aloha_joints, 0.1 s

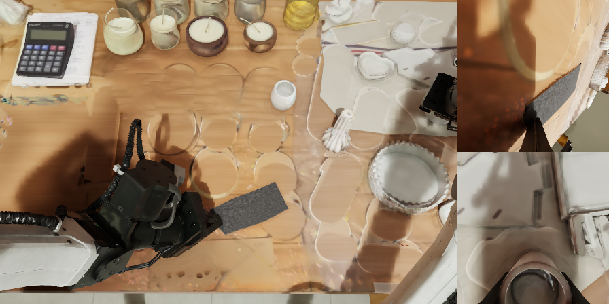R joints -30 124 83 -19 0 0, 446 -480 32, 45 -26 -86, -51 -86 -1, 50. L joints -40 95 24 25 20 -70, 222 -40 12, 27 -68 -68, 26 -63 73, 0. Camera 34 -65 626, 47 0 -88, 0 -100 0
[-0.695, 1.659, 0.412, 0.433, 0.357, -1.229, 0.00, -0.527, 2.158, 1.455, -0.330, -0.003, 0.004, 0.53]

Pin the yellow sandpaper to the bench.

[-0.698, 1.668, 0.413, 0.381, 0.344, -1.234, 0.00, -0.525, 2.189, 1.450, -0.324, 0.004, 0.003, 0.74]
